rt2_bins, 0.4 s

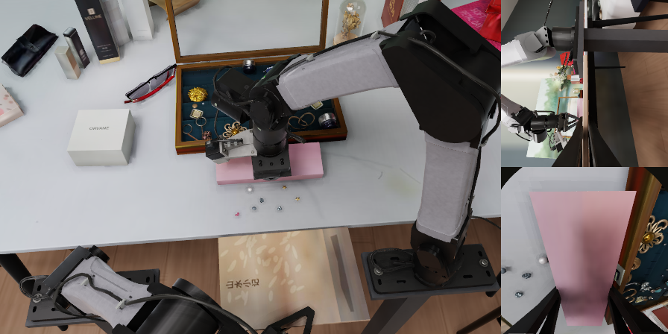R 238 -33 35, 24 -1 -97, 97 0 24, 65. L -57 -68 3, 71 -71 -3, -4 1 -100, 7. Camera -254 19 719, 57 -2 -82, -7 -100 -3

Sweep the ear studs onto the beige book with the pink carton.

0 128 128 128 128 128 128 78 131 132 129 128 128 128 255
